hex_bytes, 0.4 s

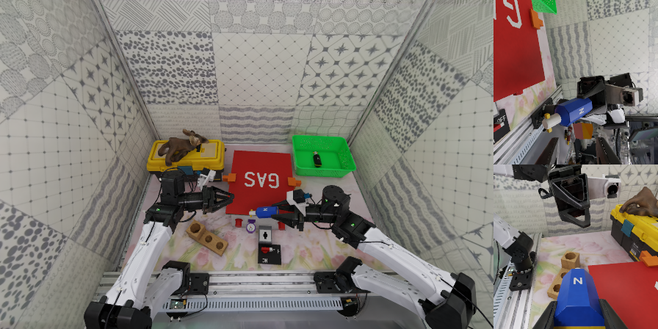R 109 612 299, -97 20 13, 14 2 99, 36. L -47 591 333, 97 16 18, 19 -97 -14, 33. Camera 886, 2 77 63, 100 -2 0

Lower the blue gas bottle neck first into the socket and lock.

70181688D8214737D9FFF8E07626A6B318409B1A0E
